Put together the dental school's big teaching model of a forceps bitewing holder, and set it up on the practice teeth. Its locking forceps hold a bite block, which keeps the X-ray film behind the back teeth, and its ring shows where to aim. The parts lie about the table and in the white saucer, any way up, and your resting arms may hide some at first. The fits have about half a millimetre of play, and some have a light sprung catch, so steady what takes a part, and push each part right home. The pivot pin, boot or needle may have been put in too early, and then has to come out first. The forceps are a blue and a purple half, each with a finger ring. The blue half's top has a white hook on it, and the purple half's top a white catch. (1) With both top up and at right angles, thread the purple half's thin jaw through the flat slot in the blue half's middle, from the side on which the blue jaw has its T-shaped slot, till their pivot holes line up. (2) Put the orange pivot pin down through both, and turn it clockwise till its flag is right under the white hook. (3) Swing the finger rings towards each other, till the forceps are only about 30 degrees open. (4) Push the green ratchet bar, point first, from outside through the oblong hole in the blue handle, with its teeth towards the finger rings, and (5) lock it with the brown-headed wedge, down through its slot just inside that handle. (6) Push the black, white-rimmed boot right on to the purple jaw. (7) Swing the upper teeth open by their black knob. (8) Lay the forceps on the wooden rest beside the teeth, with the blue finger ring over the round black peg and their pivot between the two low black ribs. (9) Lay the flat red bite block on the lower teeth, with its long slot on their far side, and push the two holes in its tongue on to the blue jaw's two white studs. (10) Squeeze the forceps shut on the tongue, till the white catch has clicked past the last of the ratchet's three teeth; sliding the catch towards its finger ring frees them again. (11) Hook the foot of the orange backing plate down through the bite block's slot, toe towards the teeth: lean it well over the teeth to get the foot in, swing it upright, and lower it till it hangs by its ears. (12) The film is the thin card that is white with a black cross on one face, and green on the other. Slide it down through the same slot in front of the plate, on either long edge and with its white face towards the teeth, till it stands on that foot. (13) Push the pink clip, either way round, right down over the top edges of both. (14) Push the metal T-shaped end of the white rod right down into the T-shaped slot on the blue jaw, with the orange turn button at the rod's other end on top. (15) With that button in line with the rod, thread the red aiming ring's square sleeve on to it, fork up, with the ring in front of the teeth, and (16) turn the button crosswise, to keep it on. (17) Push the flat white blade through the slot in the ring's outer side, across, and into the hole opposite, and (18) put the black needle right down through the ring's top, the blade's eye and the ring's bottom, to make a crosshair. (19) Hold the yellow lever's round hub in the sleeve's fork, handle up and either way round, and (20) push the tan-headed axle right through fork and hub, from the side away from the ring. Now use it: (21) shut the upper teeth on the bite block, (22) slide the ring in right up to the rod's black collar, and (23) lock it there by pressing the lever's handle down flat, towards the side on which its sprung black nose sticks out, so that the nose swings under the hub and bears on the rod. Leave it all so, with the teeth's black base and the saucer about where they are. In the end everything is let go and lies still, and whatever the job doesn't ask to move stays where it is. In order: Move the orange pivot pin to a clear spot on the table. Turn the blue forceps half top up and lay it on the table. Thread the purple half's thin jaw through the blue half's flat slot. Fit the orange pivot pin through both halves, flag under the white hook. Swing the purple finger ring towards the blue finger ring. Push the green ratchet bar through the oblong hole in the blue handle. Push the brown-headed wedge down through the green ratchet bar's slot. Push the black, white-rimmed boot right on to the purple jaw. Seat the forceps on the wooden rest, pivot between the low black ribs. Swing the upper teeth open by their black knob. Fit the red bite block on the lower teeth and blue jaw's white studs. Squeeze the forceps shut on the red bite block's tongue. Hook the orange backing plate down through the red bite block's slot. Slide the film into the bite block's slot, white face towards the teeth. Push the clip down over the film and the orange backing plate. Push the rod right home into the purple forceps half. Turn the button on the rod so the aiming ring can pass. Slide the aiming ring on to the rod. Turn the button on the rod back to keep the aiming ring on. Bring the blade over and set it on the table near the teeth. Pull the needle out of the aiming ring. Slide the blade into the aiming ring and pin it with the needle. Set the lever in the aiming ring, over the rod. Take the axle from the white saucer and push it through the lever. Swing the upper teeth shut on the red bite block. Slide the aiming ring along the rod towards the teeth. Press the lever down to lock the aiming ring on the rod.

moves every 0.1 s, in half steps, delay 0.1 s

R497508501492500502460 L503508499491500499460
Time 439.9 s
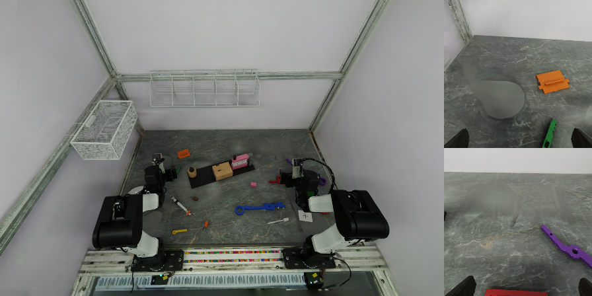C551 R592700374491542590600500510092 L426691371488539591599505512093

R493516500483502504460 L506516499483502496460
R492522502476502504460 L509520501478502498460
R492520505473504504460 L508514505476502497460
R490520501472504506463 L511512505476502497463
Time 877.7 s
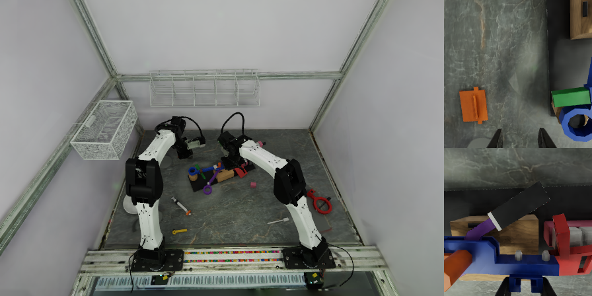C551 R514698379488598518592504538026 L456683392523594524529517406032

R490490508505500503490
R491494506
R490496505
R492496505
R492496505
R492496505
R492496505
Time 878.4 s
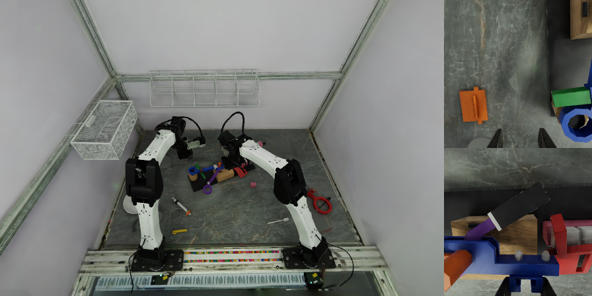C551 R514697380488597519592504538026 L456683392523594524529517406032

R493496503
R493496503
R496496502
R496496502
R498496503
hold
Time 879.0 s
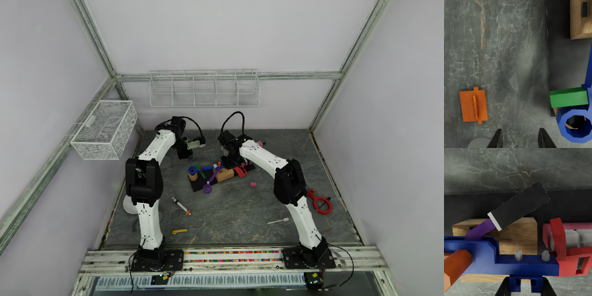C551 R514697380487597520592504538026 L456683392523594524529517406032

hold
R500500496
R500500496
R500500496
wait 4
R506500499
R509500504
R514500504
R517500504
R515500503
R513500501
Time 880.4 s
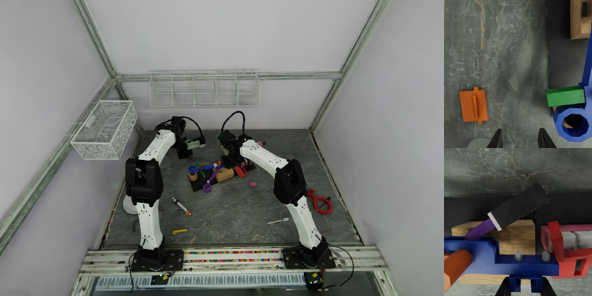C551 R515697381487597521593504537026 L456683392523594524529517406032

R503500495502498501490
R495498492502496504490
R493498493502496504490
R488496492502494504490
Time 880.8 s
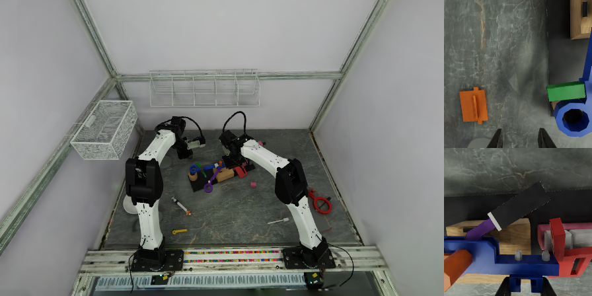C551 R516697381487597521593504537026 L456683392523594524529517406032

R489500488501494503490
R491500487501494503490
R491500487501494503490
R491498492
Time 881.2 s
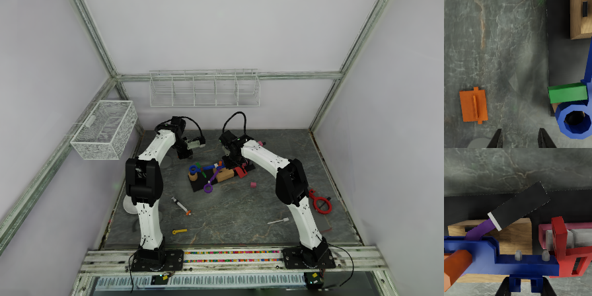C551 R515697380487597521593504538026 L456683392523594524529517406032

R492498495
R493498496
R494498494
R494498494
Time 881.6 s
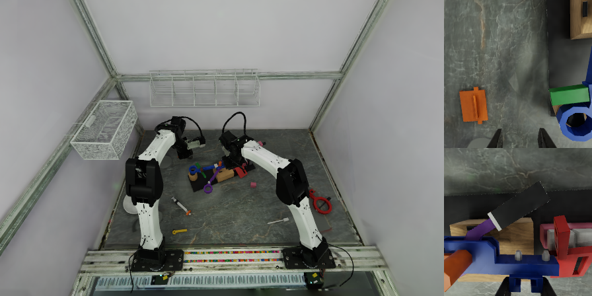C551 R515697380486597522592505538026 L456683392523594524529517406032

R495498497
R496500500
hold
hold
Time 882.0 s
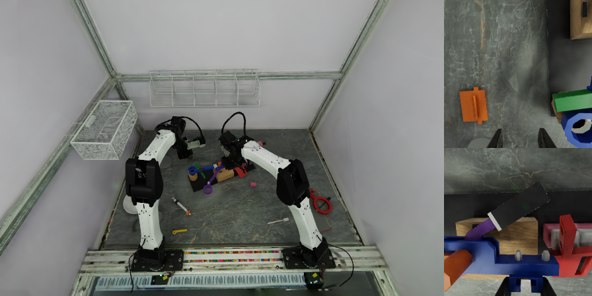C551 R514697380485596521592505540026 L456683392523594524529517406032

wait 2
R504502505
R508504510
R508504510
R510504511
R513504513
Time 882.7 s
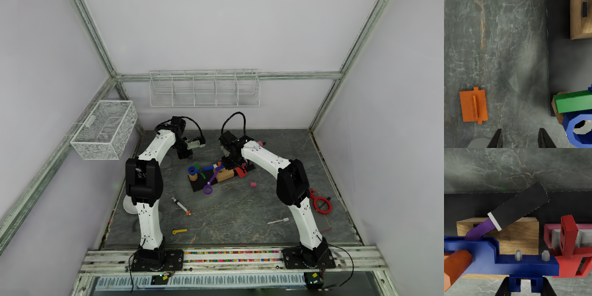C551 R514697380485597521591506541026 L456683392523594524529517406032

R517504514
R522504514
R519504512
R515504507
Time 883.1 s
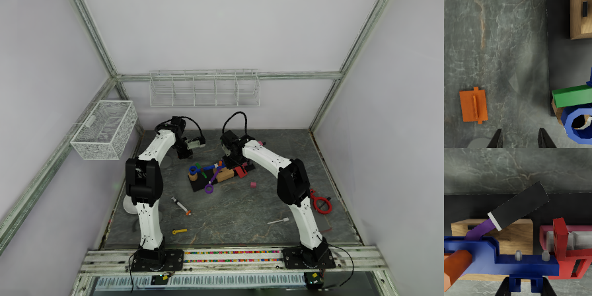C551 R516697381485597521591505540026 L456683392523594524529517406032

R508500505
R505500503
R507498504
R507498504
R507498504
R505498503
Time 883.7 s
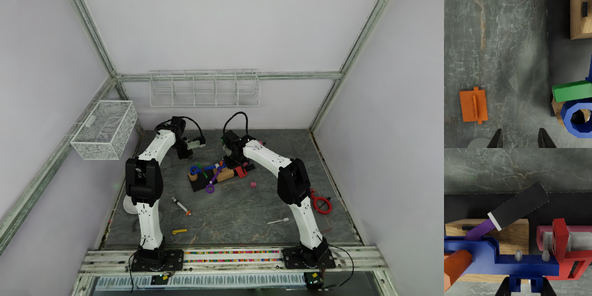C551 R517697381485597521591506541026 L456683392523594524529517406032

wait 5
R494500494
R489498491498502499490
R488498490
R488498490
R483498486
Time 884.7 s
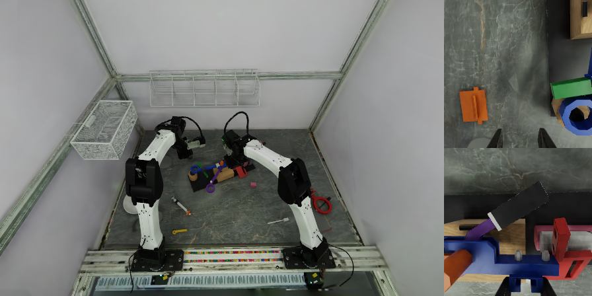C551 R517697381485597521592506540026 L456683392523594524529517406032

R478496486
R483496489
R489496495
R496498500
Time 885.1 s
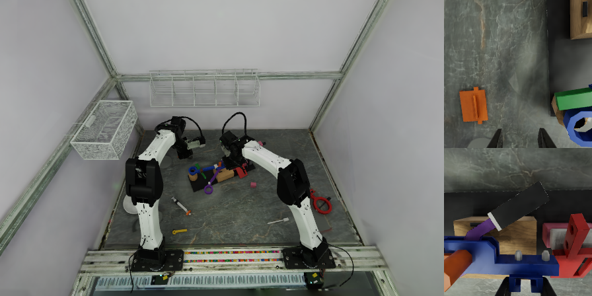C551 R515697379484597521591506540026 L456683392523594524529517406032

hold
hold
hold
hold
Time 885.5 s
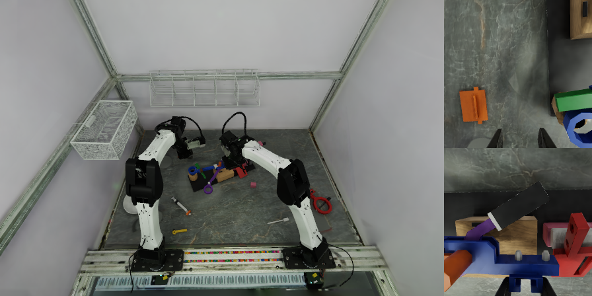C551 R515696380484596521592506540026 L456683392523594524529517406032

R498506499
R499512497
R501512498
R500512500
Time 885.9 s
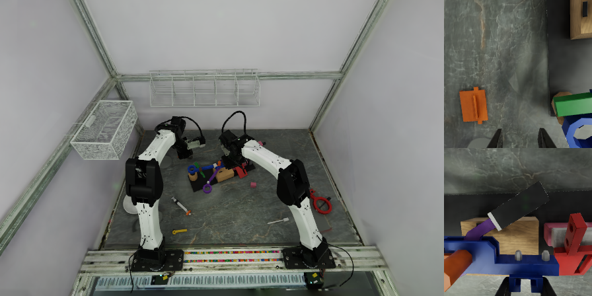C551 R514695379484596521592506539026 L456683392523594524529517406032

R500512500
R500512500
R500512500
R500508500
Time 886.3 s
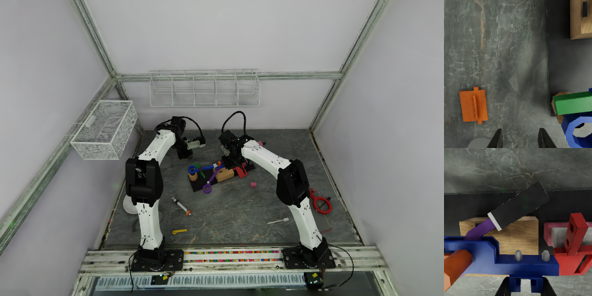C551 R514696379485597521592506539026 L456683392523594524529517406032

R500504500
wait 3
R499504502502498501490
R498506503
R498512503
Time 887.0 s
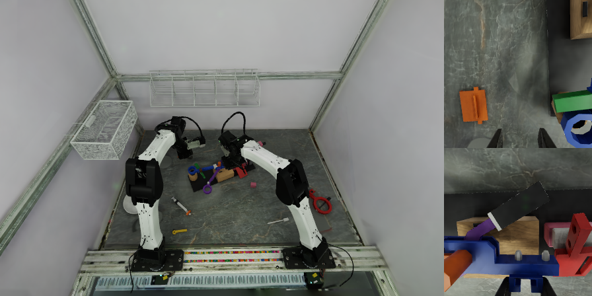C551 R514696380485597521592506539026 L456683392523594524529517406032

R500516500
R503520499
R503520499
R503518499
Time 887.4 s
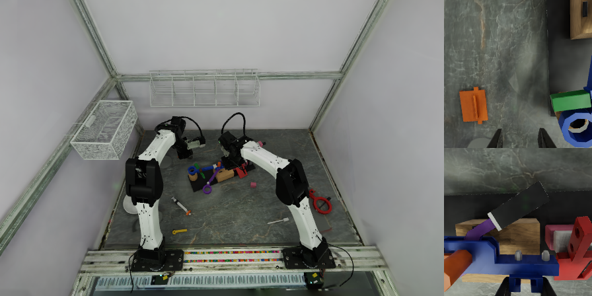C551 R514698380485597521592506539026 L456683392523594524529517406032

R504520498
R504516498
R503510499
hold
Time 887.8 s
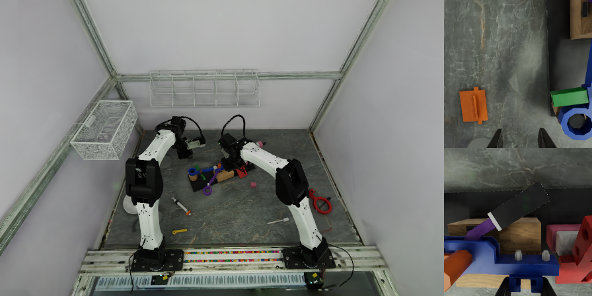C551 R514700379485597521592506539026 L456683392523594524529517406032

hold
hold
hold
hold
hold
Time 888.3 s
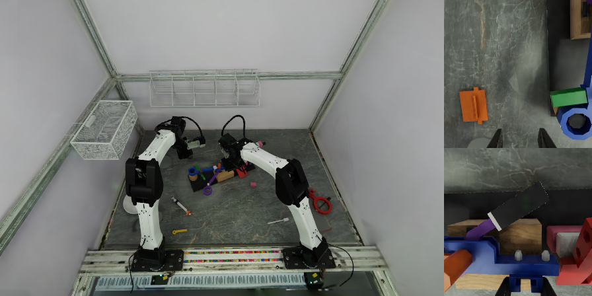C551 R514701379485597521592506539026 L456683392523594524529517406032

R502496501
R502494501
R500494500
R501494498
R500496500
R499498502
R498502503
R499506502
R500510500
R501510498
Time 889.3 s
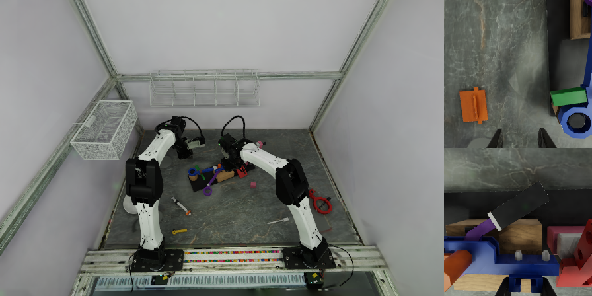C551 R514702379485597521592506540026 L456683392523594524529517406032

R501506498
hold
hold
R501502498498500499518
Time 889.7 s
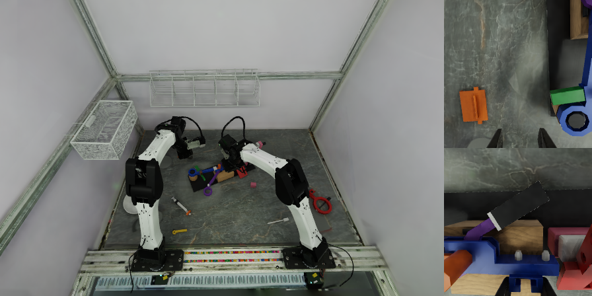C551 R514702380485596521592506540026 L456683392523594524529517406032

R501500498498500499518
R502500497498500499514
R502502497
hold
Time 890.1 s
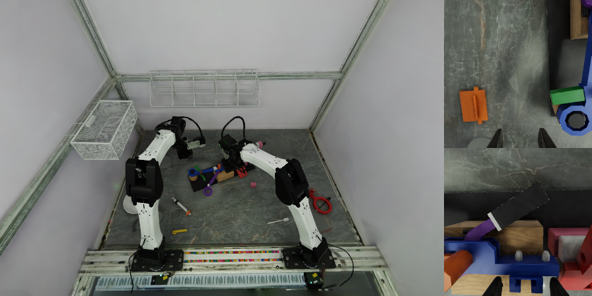C551 R514702380484596521592506540043 L456683392523594524529517406032

hold
R506472490
R511444483
R509444487
R504446493
R502462497
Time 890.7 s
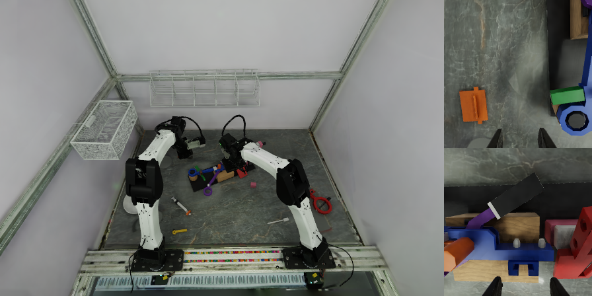C551 R515698378485597520592506540043 L456683392523594524529517406032

R502480497
R501486498
R498486499
R497486501
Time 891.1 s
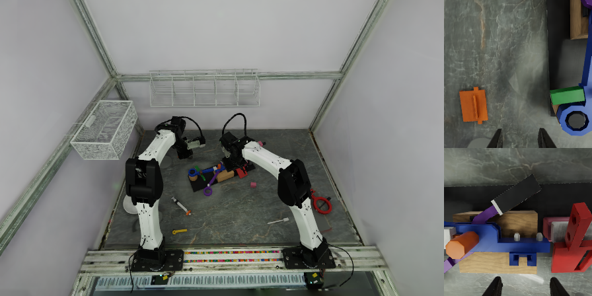C551 R516697378486597520592505540043 L456683392523594524529517406032

R497486501
R497490501
R497492501
R497496501
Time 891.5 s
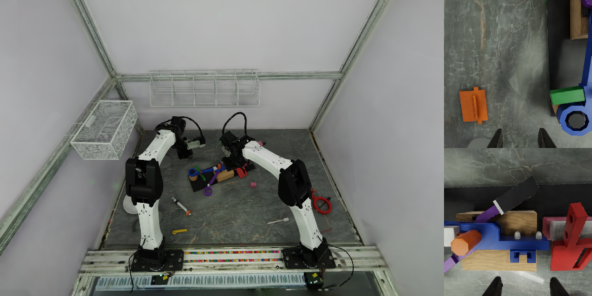C551 R515695378485597520592506540043 L456683392523594524529517406032

hold
hold
hold
R510492518510494499488
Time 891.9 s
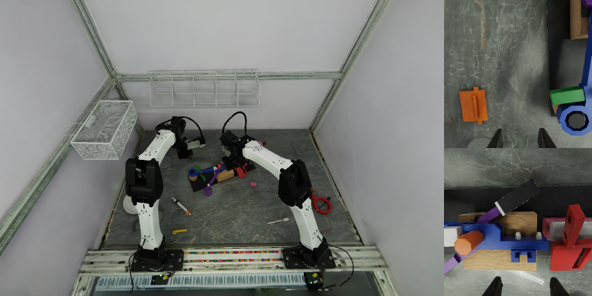C551 R515695378485597521592506540043 L456683392523594524529517406032

R517484532517490499488
R522480543523486498493
R521484542521488497500
R525492542518490497500
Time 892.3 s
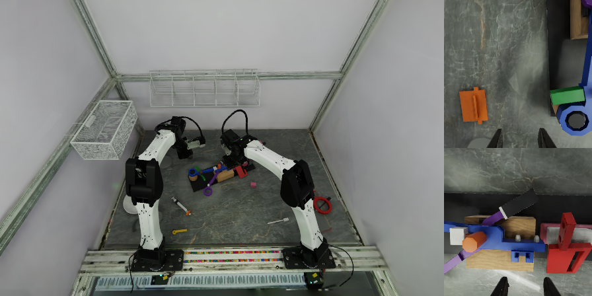C551 R516691381482595527589504545032 L456683392523594524529517406032

R527500536515492495500
R526504531512494496500
R522500528512494496500
R519500526511496498500
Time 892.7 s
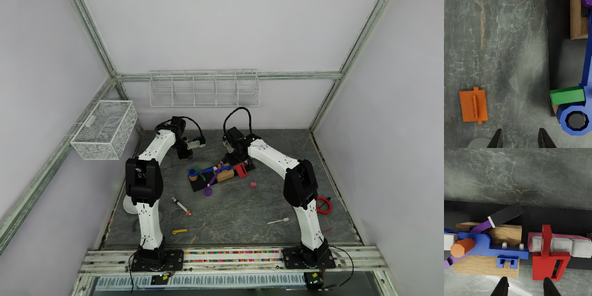C551 R518690384482593531587501548032 L456683392523594524529517406032

R520500525509496497500
R521500523509498497500
R522502521509498497500
R518504516507500497500
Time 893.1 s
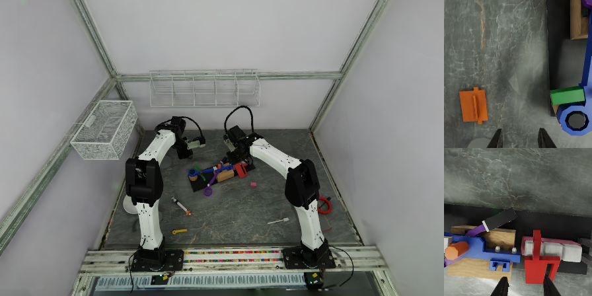C551 R520689386482592534587499550032 L456683392523594524529517406032

R514504516
R510506514
R510506514
R510508514
R510506514
